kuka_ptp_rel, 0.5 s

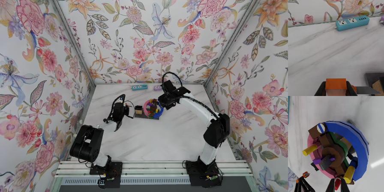R joints 32 105 99 -59 -3 85, 370 -61 187, 34 27 -90, -71 -55 -43, 8. L joints -16 88 36 25 -8 -2, 414 215 117, 89 -10 -44, -13 -99 -4, 23. Camera -128 70 892, 63 -1 -77, -1 -100 0

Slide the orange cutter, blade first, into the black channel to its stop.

R: GRIP(8.4)
L: PTP_REL {A1 -2.83, A2 2.54, A3 -0.69, A4 3.43, A5 -2.75, A6 -1.04}
L: GRIP(0.0)
